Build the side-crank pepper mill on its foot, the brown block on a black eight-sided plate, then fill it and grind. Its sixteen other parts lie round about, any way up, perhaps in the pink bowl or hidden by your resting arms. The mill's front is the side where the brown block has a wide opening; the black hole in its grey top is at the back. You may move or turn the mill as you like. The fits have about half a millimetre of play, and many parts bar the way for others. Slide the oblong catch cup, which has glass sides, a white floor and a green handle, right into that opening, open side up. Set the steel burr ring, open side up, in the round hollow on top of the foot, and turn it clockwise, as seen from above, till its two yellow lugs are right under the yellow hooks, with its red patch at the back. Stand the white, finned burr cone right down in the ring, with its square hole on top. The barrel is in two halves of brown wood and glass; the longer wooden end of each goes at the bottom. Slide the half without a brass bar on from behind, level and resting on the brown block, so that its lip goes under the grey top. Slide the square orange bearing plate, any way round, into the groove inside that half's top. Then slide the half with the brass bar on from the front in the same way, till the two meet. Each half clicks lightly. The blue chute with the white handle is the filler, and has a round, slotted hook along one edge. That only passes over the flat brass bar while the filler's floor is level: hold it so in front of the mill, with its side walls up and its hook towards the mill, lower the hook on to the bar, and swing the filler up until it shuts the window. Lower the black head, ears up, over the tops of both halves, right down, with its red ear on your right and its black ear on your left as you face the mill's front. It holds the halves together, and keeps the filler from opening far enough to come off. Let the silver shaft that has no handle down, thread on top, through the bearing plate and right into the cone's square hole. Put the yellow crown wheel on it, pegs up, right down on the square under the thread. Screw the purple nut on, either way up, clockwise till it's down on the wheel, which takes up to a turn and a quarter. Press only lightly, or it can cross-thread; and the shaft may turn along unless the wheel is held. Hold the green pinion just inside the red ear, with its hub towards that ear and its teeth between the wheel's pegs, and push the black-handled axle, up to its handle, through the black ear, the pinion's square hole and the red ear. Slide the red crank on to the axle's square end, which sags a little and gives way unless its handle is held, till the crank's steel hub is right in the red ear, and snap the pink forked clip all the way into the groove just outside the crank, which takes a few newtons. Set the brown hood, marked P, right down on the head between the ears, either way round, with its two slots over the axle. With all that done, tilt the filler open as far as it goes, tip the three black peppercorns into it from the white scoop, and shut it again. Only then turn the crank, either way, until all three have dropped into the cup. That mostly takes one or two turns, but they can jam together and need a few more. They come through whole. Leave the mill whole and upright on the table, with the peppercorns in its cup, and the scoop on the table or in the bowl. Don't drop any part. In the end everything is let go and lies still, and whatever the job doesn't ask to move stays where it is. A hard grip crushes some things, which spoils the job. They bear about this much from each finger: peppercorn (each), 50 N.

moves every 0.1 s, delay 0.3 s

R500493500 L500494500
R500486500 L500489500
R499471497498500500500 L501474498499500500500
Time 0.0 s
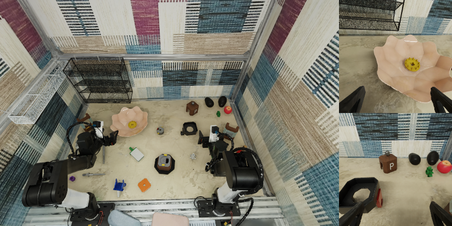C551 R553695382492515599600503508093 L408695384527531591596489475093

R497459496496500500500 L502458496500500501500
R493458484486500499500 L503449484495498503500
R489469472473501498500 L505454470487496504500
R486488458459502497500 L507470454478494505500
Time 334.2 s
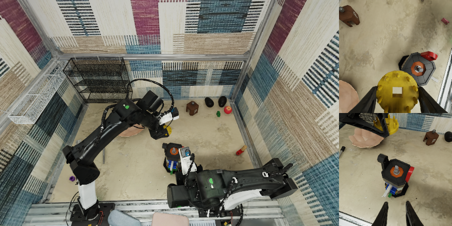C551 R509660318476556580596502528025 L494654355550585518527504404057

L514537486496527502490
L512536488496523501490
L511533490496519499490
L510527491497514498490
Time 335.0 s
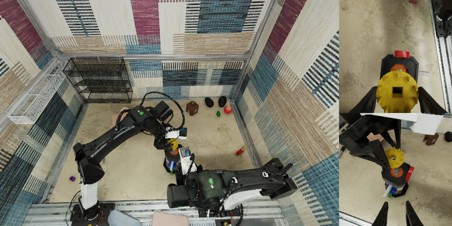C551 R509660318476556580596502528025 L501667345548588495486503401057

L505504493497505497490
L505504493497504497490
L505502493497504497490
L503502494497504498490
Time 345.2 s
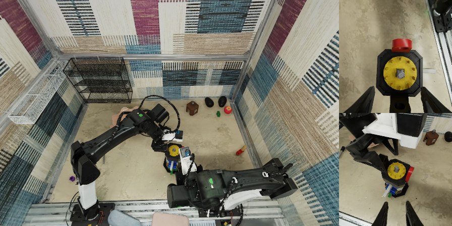C551 R509660318476555580596502528025 L499674346551585490480500402065

L499490497
L500493498
L500498499
hold
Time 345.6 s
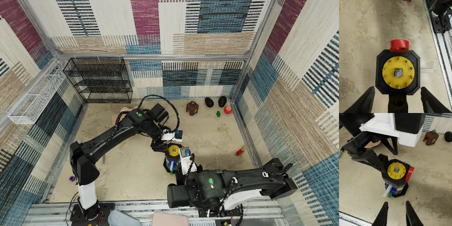C551 R509660318476555580596502528025 L499672345552585489479500402065

L500503501
L500503501
L500503501
L500503500
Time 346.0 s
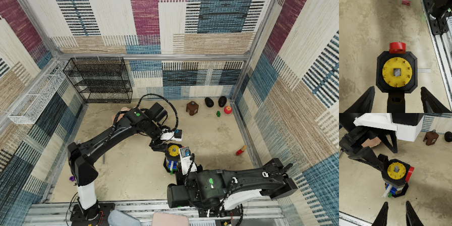C551 R509660318476555580596502528025 L499670345554584489479501402065

L501503500
L500503500
L500503500
L500503500
L499501500500500501494
L498499501500500501494
L496494502500500501478
L493489503500500500481
L490482504500500500490
L486480503
L480479504498496502500
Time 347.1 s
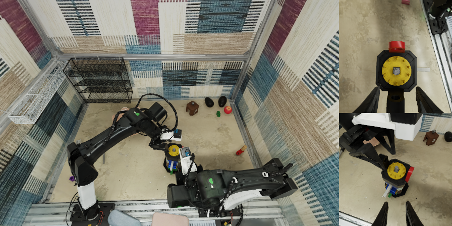C551 R509660318476555580596502528025 L498669345553584489478501402046

L474483505496493504500
L466498512491483508500
L461508518488473510500
L456518522486464512500
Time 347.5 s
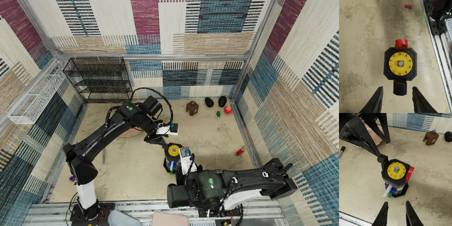C551 R509660318476555580596502528025 L494661347555583492481503402041

L453523523485459514500
L451523522486456514500
L450520523488454513500
L448519520489453512500
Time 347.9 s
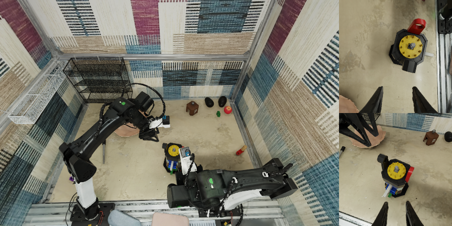C551 R509660318476555580596502528025 L480665355548588496510490401041

L448518520490452512500
L448518519492452512500
L448519517492452512500
L447519514493451511500
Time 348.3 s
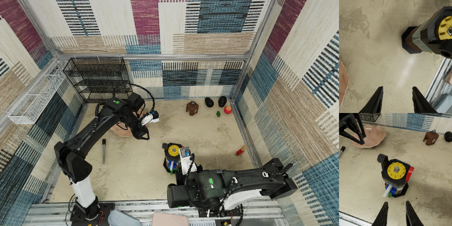C551 R509660318476555580596502528025 L466672360538593500547481414041

L445518512494451511500
L444517509495451511500
L444517506496451512500
L446516503497452512500
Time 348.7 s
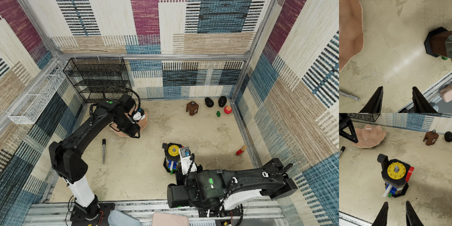C551 R509660318476555580596502528025 L450678364526597505582481446041

L447516501497453512500
L446515498498453512500
L444515495498452513500
L443515491499451514500
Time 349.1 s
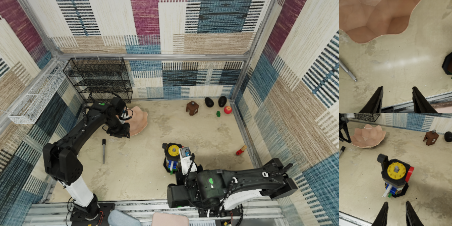C551 R509660318476555580596502528025 L434684364514599506599487490041

L443515489499451515500
L444515485500451515500
L444514483500450516500
L445513479501450517500
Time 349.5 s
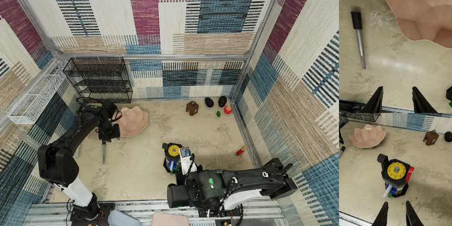C551 R509660318476555580596502528025 L417690362500600505592498540041

L445512477502451517500
L446512473502451518500
L447511471502451519500
L450510469502452520500
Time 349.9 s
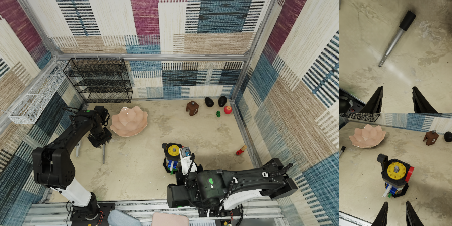C551 R509660318476555580596502528025 L404695356489599500568507573041

L451510466503452521500
L453509462503453522500
L454508460503453523500
L458507459503455523500
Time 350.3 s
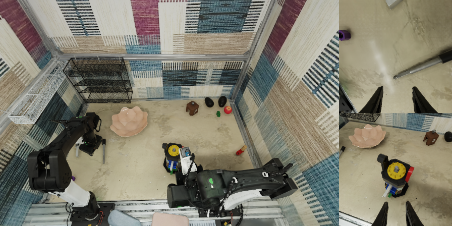C551 R509660318476555580596502528025 L389700347477597491520514597041

L460506459503456523500
L466505461502461522500
L469503464502466521500
L474506470501475518500
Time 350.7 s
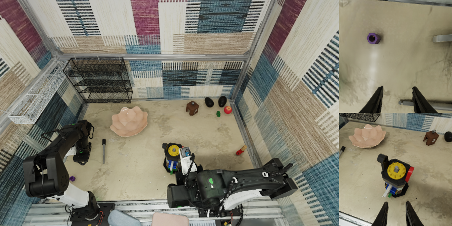C551 R509660318476555580596502528025 L380703337469593482479512597041

L477508474500482515500
L482508481499489512500
L485507486498494509500
L488503490498497508500
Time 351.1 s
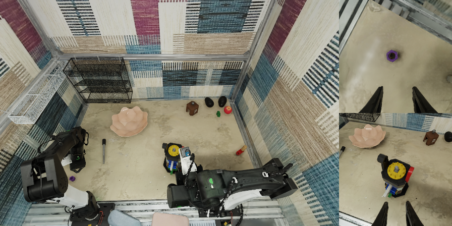C551 R509660318476555580596502528025 L374707328464590474448504586041

L490500490497498507500
L492498490496499506500
L493497489495499506500
L494497489495499506500
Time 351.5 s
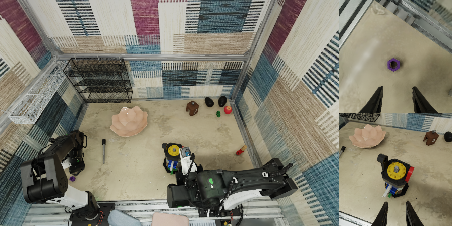C551 R509660318476555580596502528025 L371710326463589474443500582041

L494497488495499506500
L495497489495499505500
L497498492496499503500
L498498495497500502500
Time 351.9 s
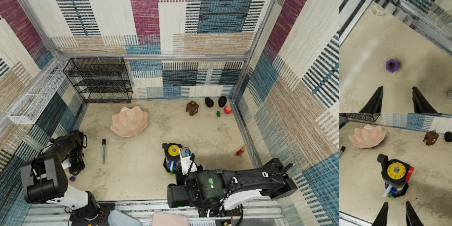C551 R509660318476555580596502528025 L370710326461588474443499582041

L500499496
L501499497
L501500498
hold
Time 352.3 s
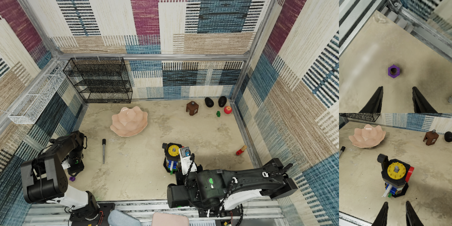C551 R509660318476555580596502528025 L369709324458586471442499582041

hold
hold
L500504499
L498508498501499499500
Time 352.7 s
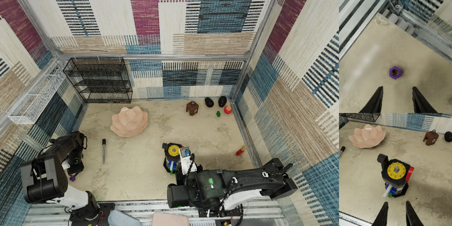C551 R509660318476555580596502528025 L369709324458585470442500582041

L496515496501498499500
L492519497
L491522499
L490522501
L491519504
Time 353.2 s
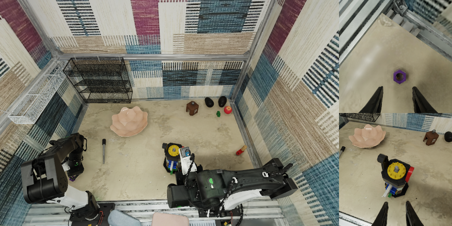C551 R509660318476555580596502528025 L369711321459585468440502580041

L492516506
L494511507
L495507507
L496505506
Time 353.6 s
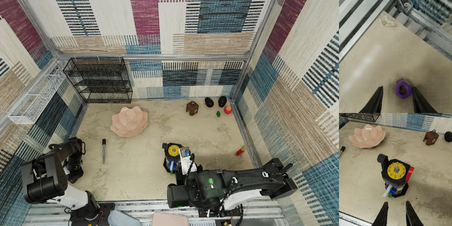C551 R509660318476555580596502528025 L367717319460586467439501579041

L497504505
L498504504
L498504504
L498503503
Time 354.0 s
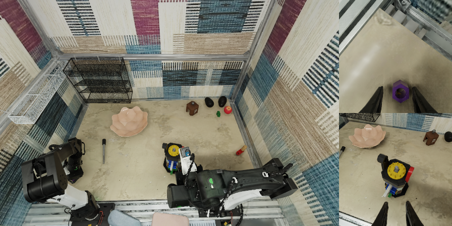C551 R509660318476555580596502528025 L366718319459586469439500580041

L499502502
hold
hold
hold
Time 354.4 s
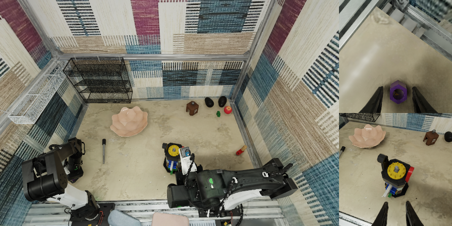C551 R509660318476555580596502528025 L366719320459586469440500580041

hold
L500500500500499500471
L500500500500499500471
L500500500500499500484
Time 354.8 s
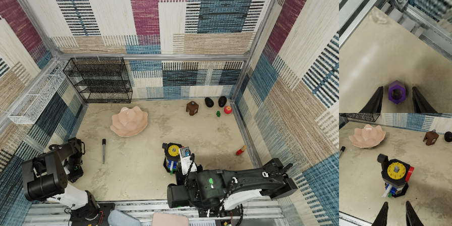C551 R509660318476555580596502528025 L365719320459586470441500580041

L500500500500499500491
L500500500500499500491
L500500500500499500491
L500497500
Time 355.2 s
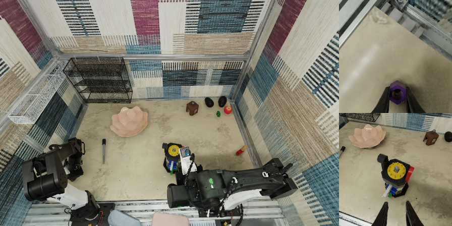C551 R509660318476555580596502528025 L365719320459586470441500580021

L500495500
L500486500
L500476500
L500472501
L500472500
L501480498
L502487497
L502491498
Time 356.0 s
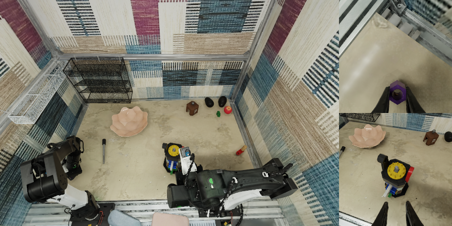C551 R509660318476555580596502528025 L365714321459586469441501580021

L501492500
L500492501
L499493502
L499493502
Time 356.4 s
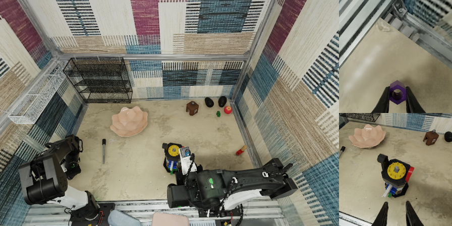C551 R509660318476555580596502528025 L365712320460586468440502580021

L500496501
hold
hold
hold
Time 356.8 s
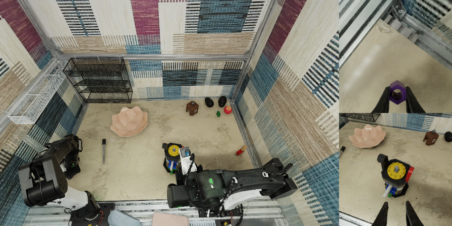C551 R509660318476555580596502528025 L365710320459586469440500580021

hold
L502499506499505499490
L505498512499509497490
L509495524499517494490
L515493534497525490490
L520493539496531487490
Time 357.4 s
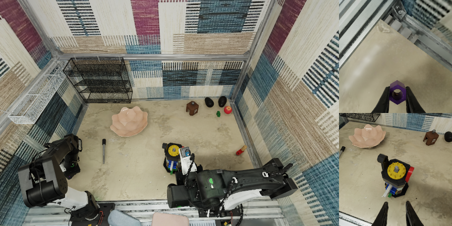C551 R509660318476555580596502528025 L365710320459586470440500580021

L523494539494535486490
L526496535493535486490
L528496533493535487490
L530495533493536487490
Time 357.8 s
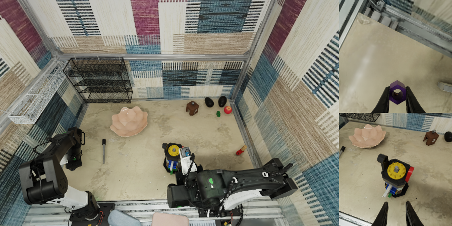C551 R509660318476555580596502528025 L369705333459589481463502593021

L532495534493537487490
L534494533493538488490
L536495533494539488490
L539494530494539489490
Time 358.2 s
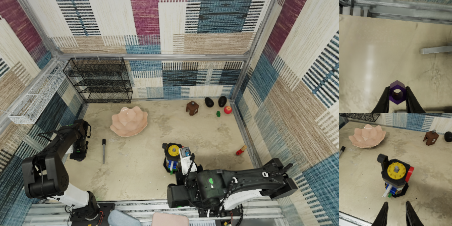C551 R509660318476555580596502528025 L377701344464593491497508600021

L540494529494539489490
L542494528495539490490
L542494526495539490490
L544494524496540491490
